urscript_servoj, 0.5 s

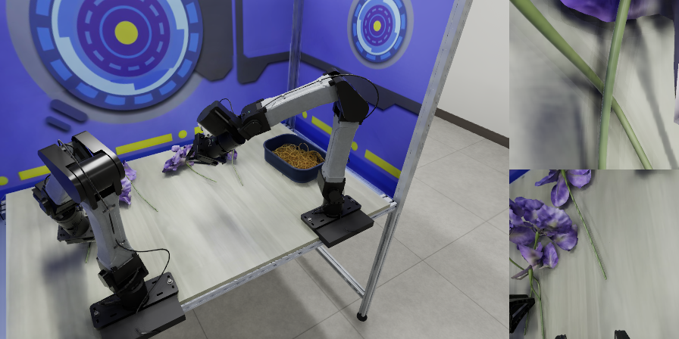R joints 65 85 64 -20 23 68, 237 43 205, 65 45 -62, 0 -81 -59, 27. L joints 22 86 36 -22 15 39, 274 373 16, 37 -13 -92, -33 -94 0, 24. Camera -581 316 765, 70 -41 -58, -51 -86 0
servoj([1.1360, 1.4913, 1.1167, -0.3573, 0.4090, 1.1932]) # right
rq_move(180) # right
servoj([0.3845, 1.5064, 0.6280, -0.3805, 0.2609, 0.6763]) # left
rq_move(189) # left

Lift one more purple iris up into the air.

servoj([1.1759, 1.5095, 1.2213, -0.4107, 0.4696, 1.2351]) # right
servoj([0.3708, 1.5217, 0.6349, -0.3856, 0.2433, 0.6645]) # left
